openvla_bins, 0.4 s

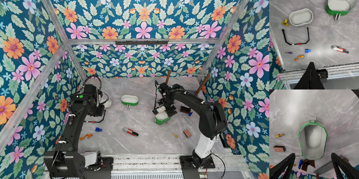R 220 156 873, 1 62 78, -48 -68 55, 93. L -224 147 761, 5 41 91, 99 12 -11, 0. Camera 888, -1 -63 -78

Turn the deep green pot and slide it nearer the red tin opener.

128 138 139 127 128 128 255 128 128 128 128 128 128 0
